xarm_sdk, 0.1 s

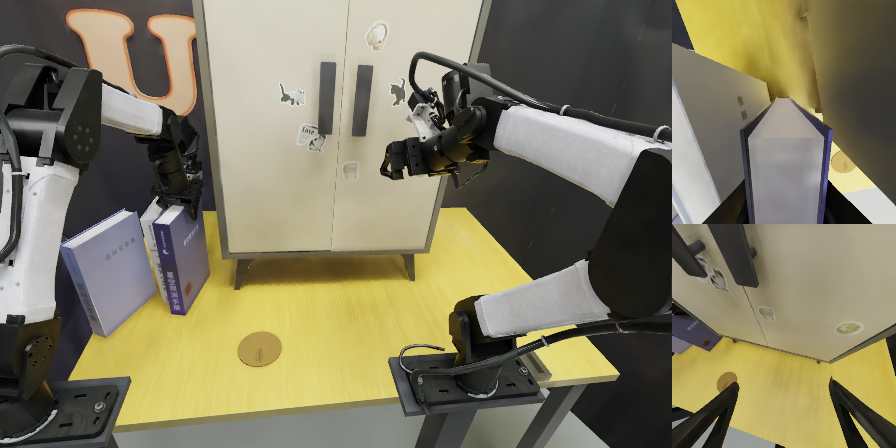R 302 -259 426, 78 21 -59, 26 -97 -1, 91. L 472 207 227, 23 -6 -97, -22 -98 0, 38. Camera -321 -18 683, 84 -15 -52, -14 -99 7
right.set_servo_cartesian([301.6, -259.2, 425.6, -179.4, -53.7, 14.6])
right.set_gripper_position(846)
left.set_servo_cartesian([472.1, 207.4, 227.0, 179.7, -13.7, -12.7])
left.set_gripper_position(352)

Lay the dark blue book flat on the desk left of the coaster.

right.set_servo_cartesian([301.5, -259.1, 425.6, -179.5, -53.7, 14.6])
right.set_gripper_position(850)
left.set_servo_cartesian([470.1, 207.6, 239.2, 179.8, -13.8, -12.7])
left.set_gripper_position(0)
